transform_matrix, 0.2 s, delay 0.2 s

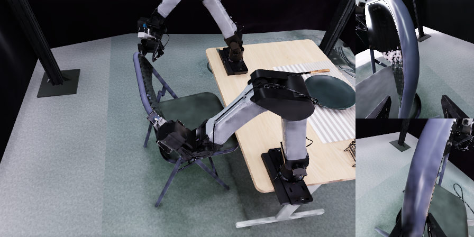R -396 -100 74, -35 83 -43, 77 52 37, 29. L -427 321 61, -40 -86 -31, -85 48 -22, 69. Camera -414 -631 761, 9 63 -77, 99 -14 0
right matrix: -0.526 0.774 -0.352 -0.396 0.205 0.517 0.831 -0.100 0.825 0.365 -0.430 0.074; gripper: 0.029
left matrix: -0.339 -0.849 -0.405 -0.427 -0.176 0.480 -0.859 0.321 0.924 -0.220 -0.312 0.061; gripper: 0.069

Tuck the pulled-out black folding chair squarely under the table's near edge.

right matrix: -0.540 0.757 -0.369 -0.399 0.212 0.546 0.810 -0.104 0.815 0.359 -0.455 0.069; gripper: 0.000
left matrix: -0.470 -0.848 -0.246 -0.428 -0.280 0.408 -0.869 0.300 0.837 -0.339 -0.429 0.069; gripper: 0.070
